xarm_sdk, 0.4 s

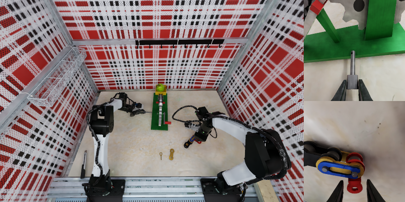R 261 -249 52, 1 1 -100, 82 -58 0, 35. L 474 128 47, 6 -87 -48, -97 7 -25, 18. Camera -50 52 806, 64 0 -77, -1 -100 -1
right.set_servo_cartesian([260.7, -248.9, 51.9, 180.0, -0.5, 54.7])
right.set_gripper_position(318)
left.set_servo_cartesian([473.8, 127.6, 47.2, -153.1, -57.1, -117.1])
left.set_gripper_position(160)

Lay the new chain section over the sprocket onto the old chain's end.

right.set_servo_cartesian([260.6, -247.4, 45.3, 180.3, 0.3, 55.4])
right.set_gripper_position(305)
left.set_servo_cartesian([473.8, 127.6, 47.3, -153.1, -57.2, -117.1])
left.set_gripper_position(24)
